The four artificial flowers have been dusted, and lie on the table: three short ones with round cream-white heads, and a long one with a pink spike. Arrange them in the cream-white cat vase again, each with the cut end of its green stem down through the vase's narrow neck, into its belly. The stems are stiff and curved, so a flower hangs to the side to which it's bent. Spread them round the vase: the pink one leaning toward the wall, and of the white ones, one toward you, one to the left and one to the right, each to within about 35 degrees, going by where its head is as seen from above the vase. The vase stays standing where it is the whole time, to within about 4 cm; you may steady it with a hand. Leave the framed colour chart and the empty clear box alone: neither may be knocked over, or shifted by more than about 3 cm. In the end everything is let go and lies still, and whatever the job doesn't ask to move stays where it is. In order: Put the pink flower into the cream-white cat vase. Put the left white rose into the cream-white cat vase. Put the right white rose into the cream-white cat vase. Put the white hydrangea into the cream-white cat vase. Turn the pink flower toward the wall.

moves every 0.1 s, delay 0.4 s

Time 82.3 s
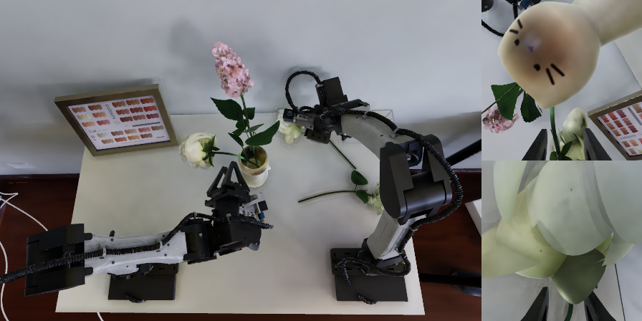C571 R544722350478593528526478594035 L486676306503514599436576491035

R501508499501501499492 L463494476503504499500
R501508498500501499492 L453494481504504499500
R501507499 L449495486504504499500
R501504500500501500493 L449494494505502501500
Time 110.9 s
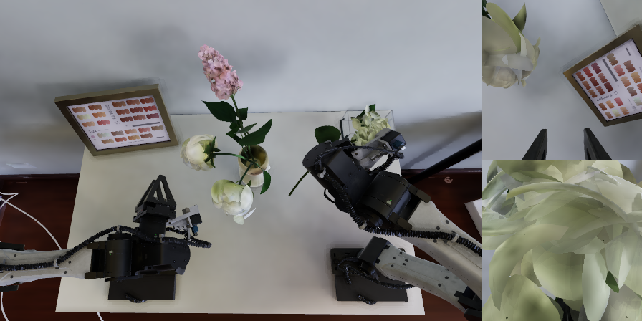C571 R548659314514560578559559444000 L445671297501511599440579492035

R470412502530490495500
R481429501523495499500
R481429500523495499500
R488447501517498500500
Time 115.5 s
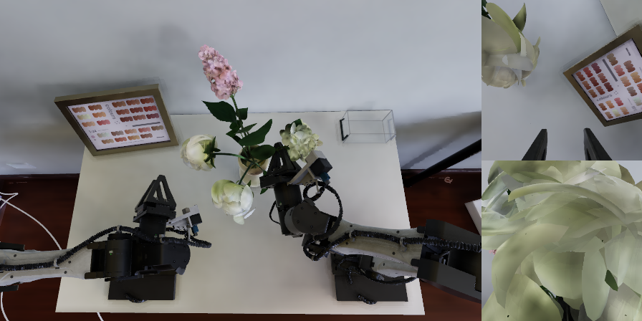C571 R515663316487493599573567515000 L445671297501511599440579492035

R497522500
R497522500497498500500
R498521500497498501500
R499517500
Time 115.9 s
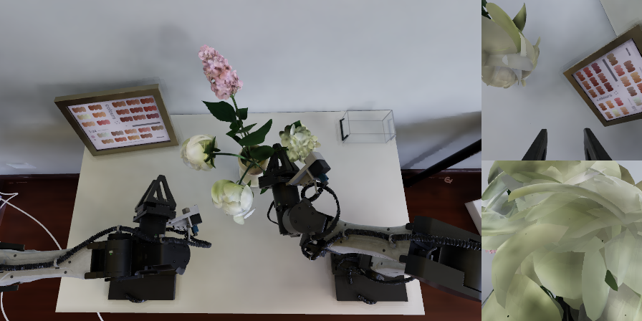C571 R514665316487493599570570514000 L445671297501511599440579492035

R499515499
R500514499
R500513499
R500513499
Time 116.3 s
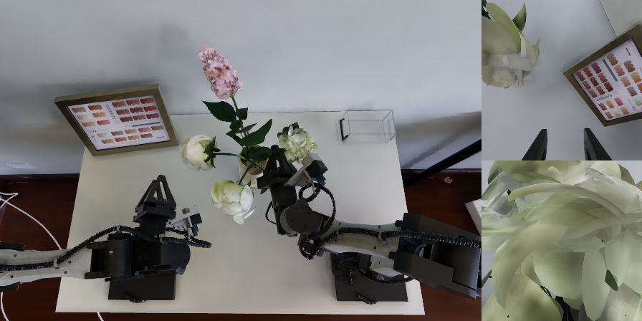C571 R513668316487494599570570514000 L445671297501511599440579492035

R500513499
R499511499
R499508500
R498508500499499497500
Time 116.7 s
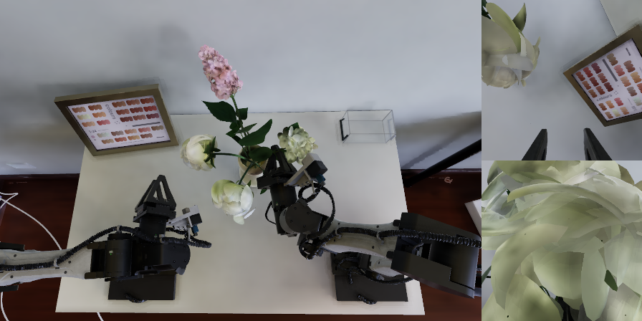C571 R513669316487494599569571513000 L445671297501511599440579492035

R498508500499499497500
R498508500499499497500
R498507500499499496500
R498507500499499496500
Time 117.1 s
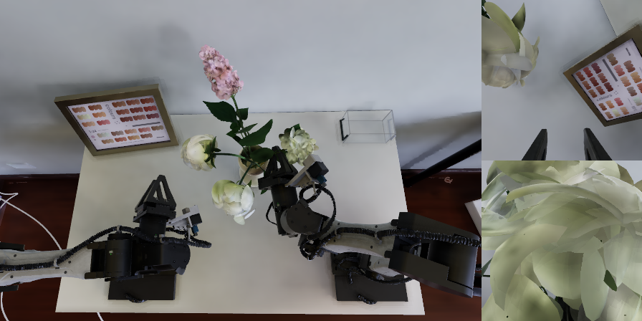C571 R514670316487494599568572513000 L445671297501511599440579492035

R498507500499499496500
R499506500499499496514
R499505500499499496514
R500504500499500497510
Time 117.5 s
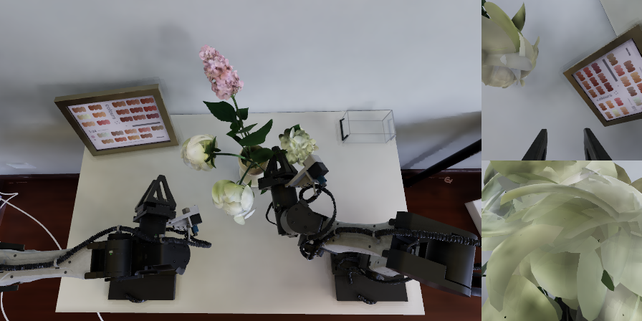C571 R514670316487494599567573513000 L445671297501511599440579492035

hold
R502498501
R502498501
R501497501500501500522
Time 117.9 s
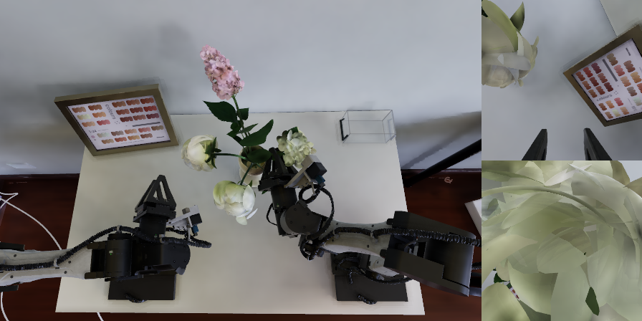C571 R513672316485495599569571514013 L445671297501511599440579492035

R501497500500501500522
R501495500501501502511
R501492500501501504500
R501491500502501504500
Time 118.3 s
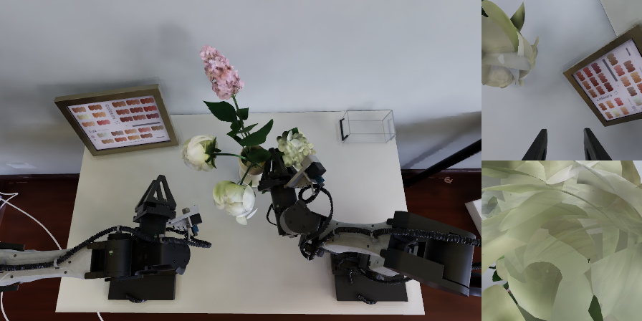C571 R513673316485496599570570513018 L445671297501511599440579492035

R501491500502501504500
R502492493502501504500
R503493486501501504500
R504496473
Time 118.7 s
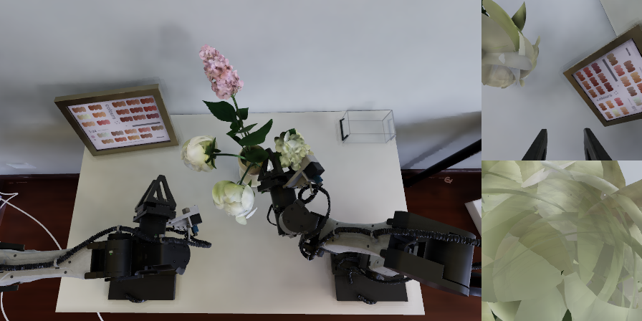C571 R513674316485498599572568513035 L445671297501511599440579492035

R509498464
R518494461500502501500
R526488463499503500500
R528485470498504501500
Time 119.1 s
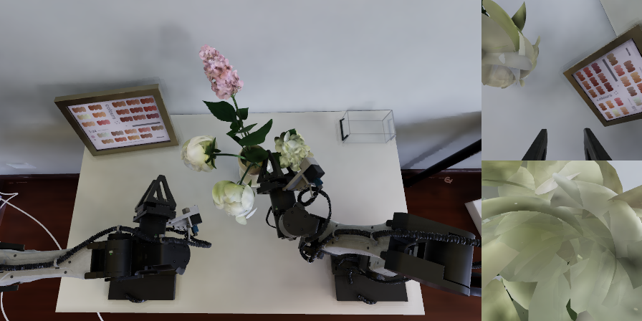C571 R512673313484497599570570513035 L445671297501511599440579492035

R533480480498504498500
R536480487498504493500
R540476497499504490500
R538474503500503488500
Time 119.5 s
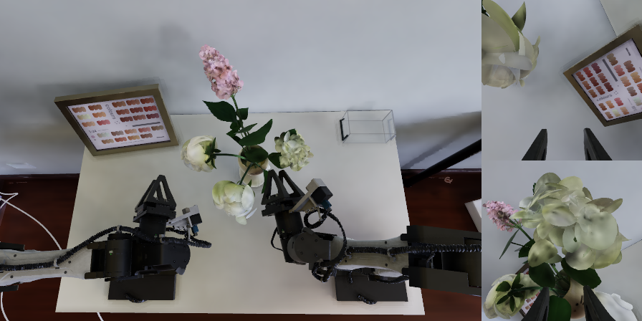C571 R515670300482496598566573516035 L445671297501511599440579492035

R533475508501502485500
R528473512501501484500
R522475511501499485500
R516479510501496486500
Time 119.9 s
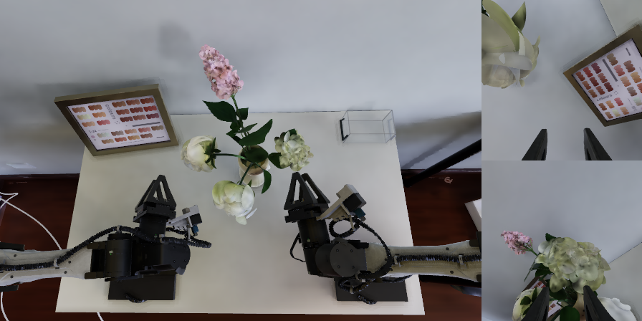C571 R528658296485496599560579512035 L445671297501511599440579492035

R505491505500495487500
R495500503500494488500
R491504500500494491500
R493502500500496495500
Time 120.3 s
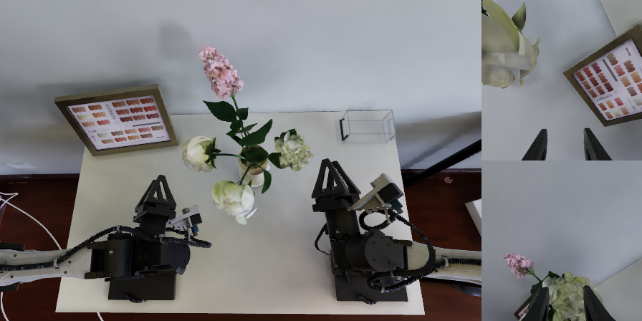C571 R541646300491495599562578510035 L445671297501511599440579492035

R495501500500497497500
R496500500500497497500
R497500501500498498500
R499498501
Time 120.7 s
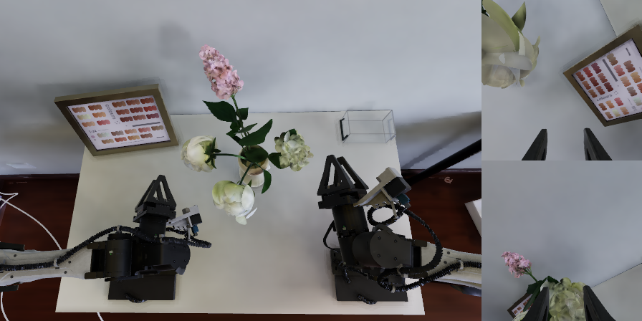C571 R542645300488495599568573512035 L445671297501511599440579492035

R500497500
R500497500
R501498500
hold
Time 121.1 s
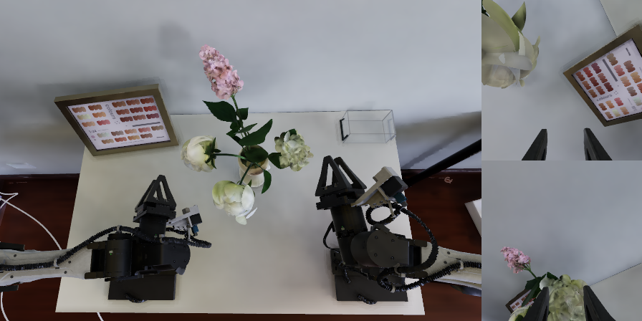C571 R540646301486496599570570513035 L445671297501511599440579492035

hold
L502492501497500497464
L504483503495500495464
L507469506491501490486
L511460508488501487500
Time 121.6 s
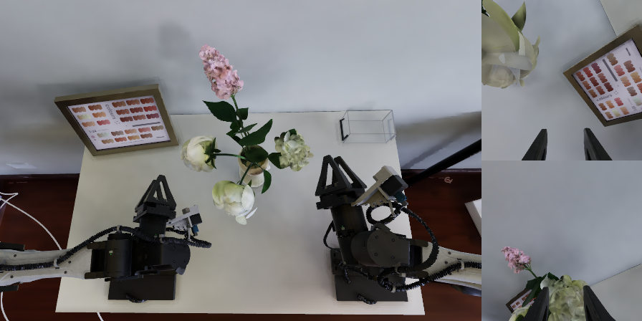C571 R540645301485496599570570513035 L445671297501511599440579492035

L517453512485503485500
L524451514483505484500
L529451519481507483500
L534452521481509482500
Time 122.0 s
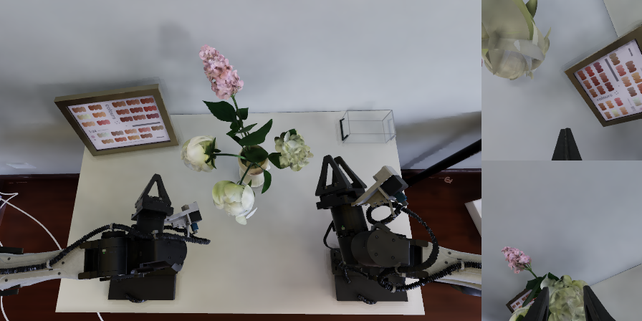C571 R540645301485496599570570513035 L445665298500515599445583487000

L538454524481511482500
L542457526481512481500
L544462532482513480500
L546468537483513480500
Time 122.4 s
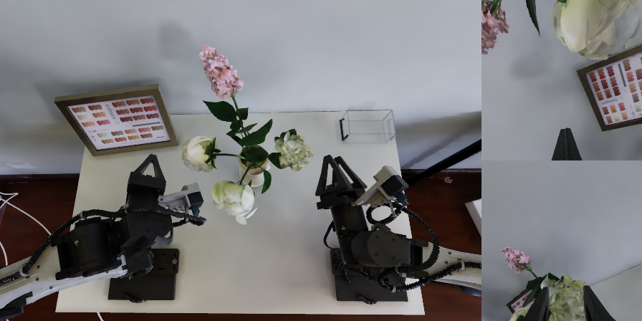C571 R540645301485496599569571513035 L449646305501528596462589474000

L542487537486512483500
L538502535490511487500
L531508529494509489500
L529505531498508490500
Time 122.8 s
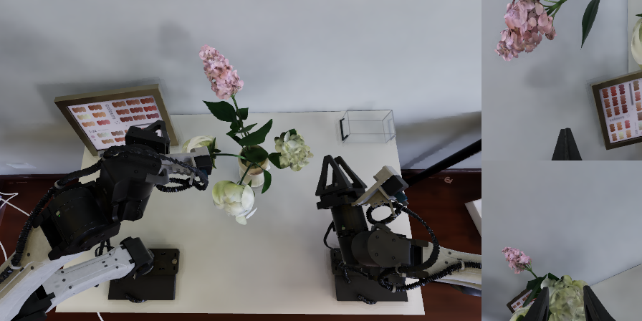C571 R540645301485496599569571513035 L458631317509542590477589461000

L528503535502506490500
L524501533504506491500
L521501529504505493500
L522498522504505494500
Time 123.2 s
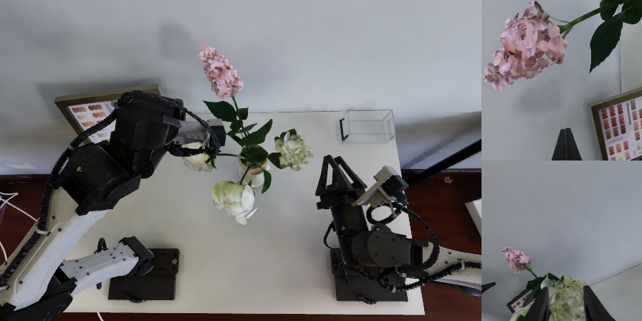C571 R540645301485496599569571513035 L465634328515554583481584449000

L524494517504504494500
L525492515504504494500
L525490514504504494500
L525486515504503494500
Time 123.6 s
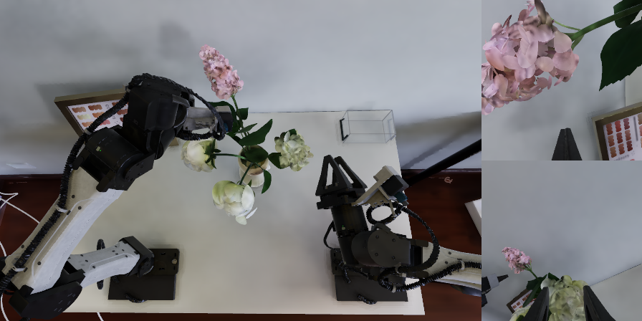C571 R540645301485496599569571513035 L468638336518554582483584449000

L525482515505503493500
L526481515506503493500
L525483514505503493500
L526483514505503493500
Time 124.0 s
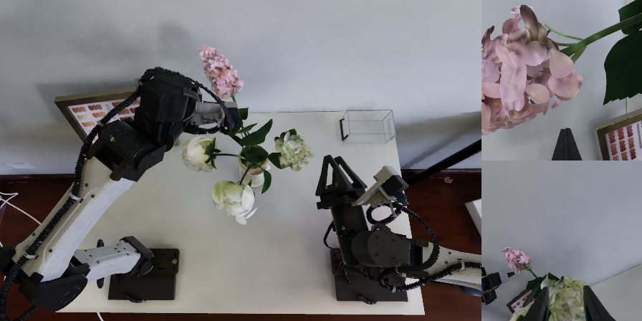C571 R540645301485496599569571513035 L471641340518555581482583448000

L526483514505502493500
L526483514505502493500
L526483513505502493500
L525483513505501493500
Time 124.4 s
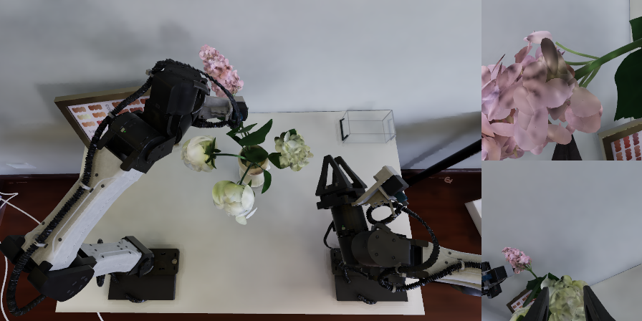C571 R540645301485496599569571513035 L474641343519555581481583448000

L525484513505501493500
L525484512505501493500
L526485512504500493500
L526484511504500492500
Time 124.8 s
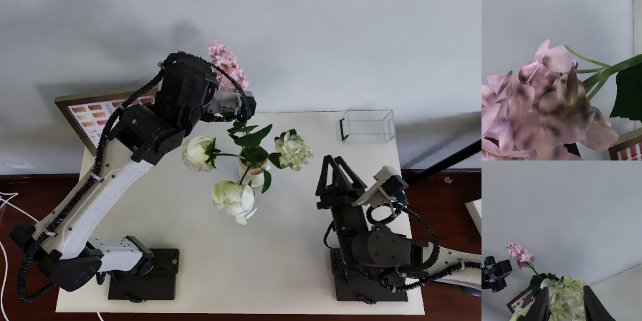C571 R540645301485496599569571513035 L479640346520555581480583448000

L526485510504500493500
L524488509503500493500
L523489508503500494500
L518490506503500494500
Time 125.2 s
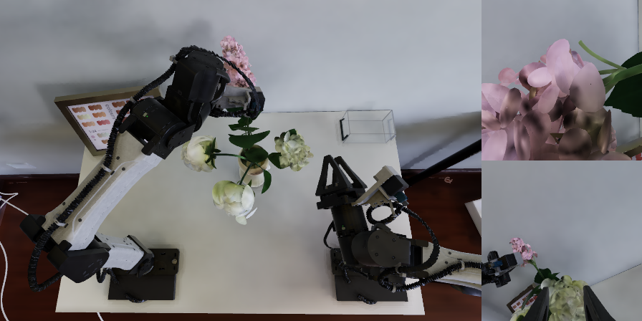C571 R540645301485496599569571513035 L484640348520554582480584449000

L514491504503500494500
L505490502503501495500
L499490501502501495500
L488488496502501495500
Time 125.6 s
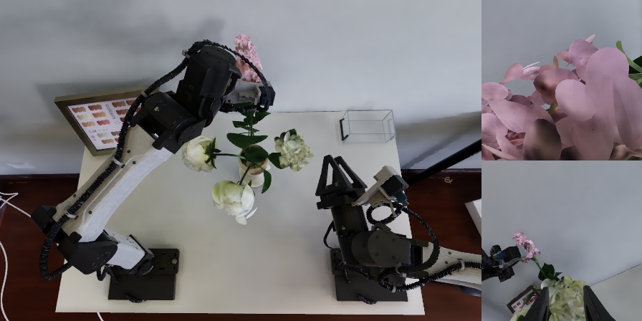C571 R540645301485496599569571513035 L488639350521553582482585450000

L479486490502501495500
L469482482503501495514
L466476477503502494510
L473479478503503495506
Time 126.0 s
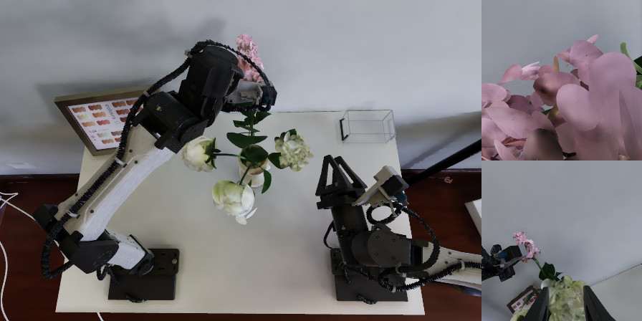C571 R540645301485496599569571513035 L489639350521553582482585450000

L474484478502504496512
L473492478500504498514
L471496478499504499508
L471494479499504498513
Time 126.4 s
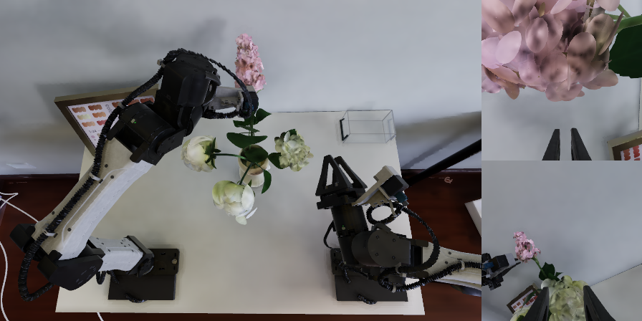C571 R540645301485496599569571513035 L478635345519551584484586451010

L476493480500505498512
L481495483500505498506
L487497486499505498500
L494499490499505498500
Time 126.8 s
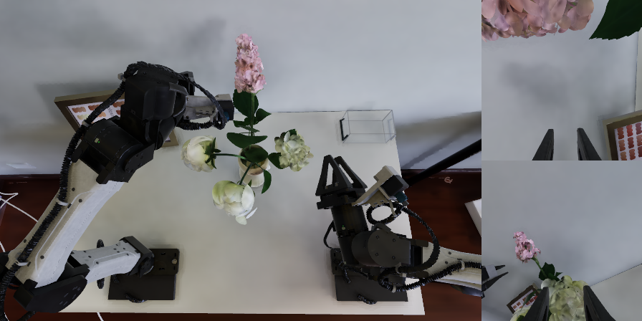C571 R540645301485496599569571513035 L467633339519550584485586452026

L497499492499505498500
L497499492500505498500
L496498492500504498500
L496497491500504497500
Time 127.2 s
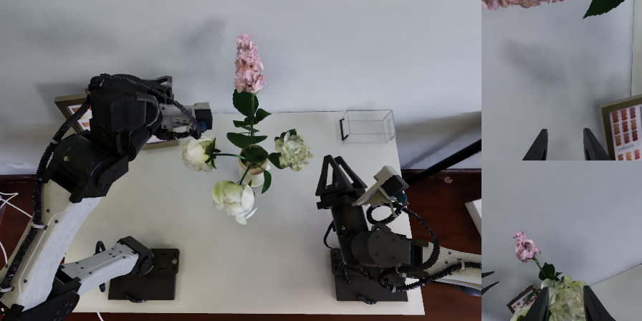C571 R540645301485496599569571513035 L459631334519550584486586452034

L498496492501504497500
L498497493501504497500
L498497493500504497500
L500496495500504497500
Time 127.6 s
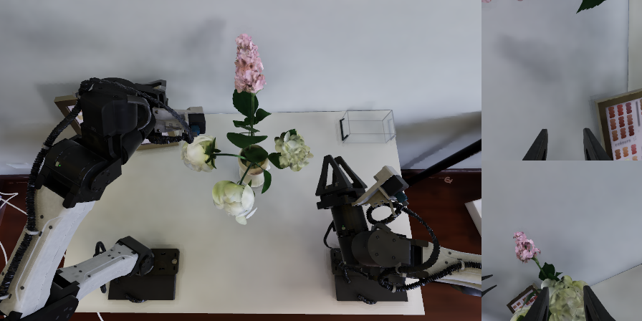C571 R540645301485496599569571513035 L456631332519551584485586451034

L502496496501504497500
L505496497501504497500
L505495497501504497500
L505495498501504497500
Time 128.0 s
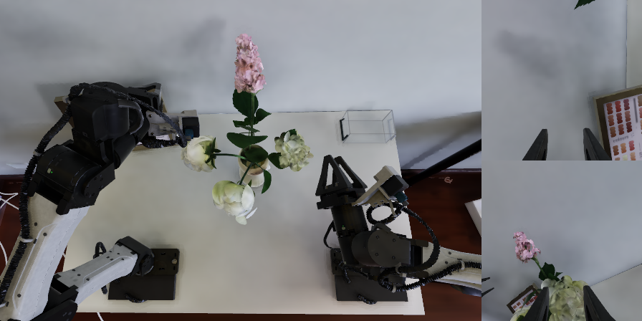C571 R540645301485496599569571513035 L453631330519551584485586451034

L505495498501504497500
L504495498501503497500
L503495499501502498500
L502496500
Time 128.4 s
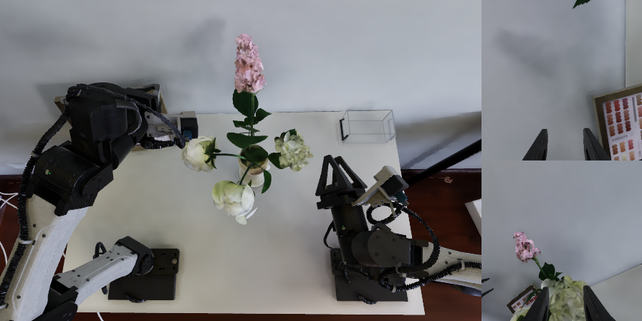C571 R540645301485496599569571513035 L453632330520552583485586451034

L501497501
L500497501
L500497501
L500497501
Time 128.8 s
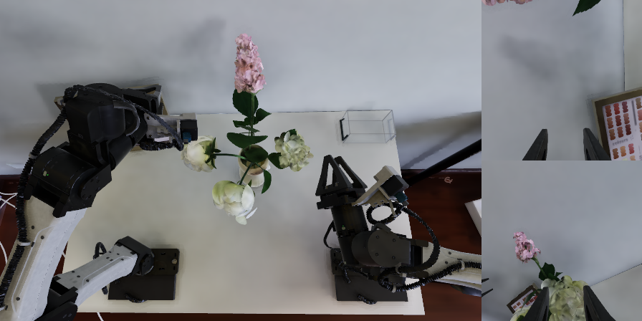C571 R540645301485496599569571513035 L454631329523552582485586451034

L500497501
L500497501
L500497501
L500497501
L500497501
L500497501
L500497501
L500497501
L500497501
L500498501
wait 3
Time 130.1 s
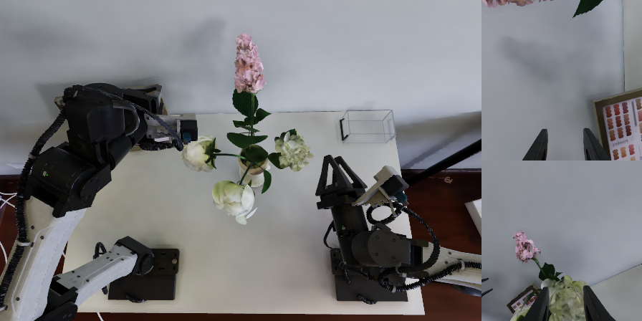C571 R540645301485496599569571513035 L454631329524551582485586451034

hold
hold
hold
hold
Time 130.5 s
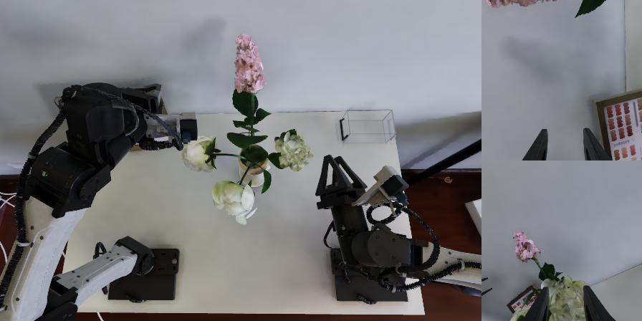C571 R540645301485496599569571513035 L455630329524551583485586452034

hold
hold
hold
hold
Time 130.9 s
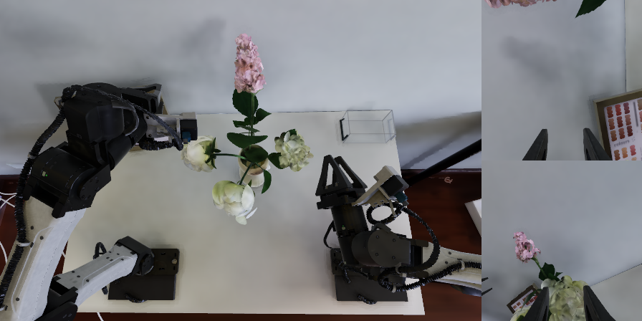C571 R540645301485496599569571513035 L455630329524551583485586452034

hold
hold
hold
hold
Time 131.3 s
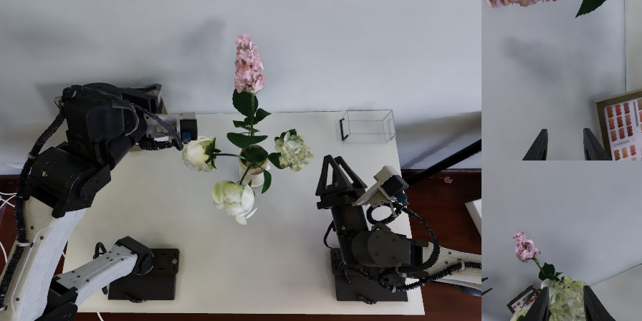C571 R540645301485496599569571513035 L455630329524551583485586452034

done
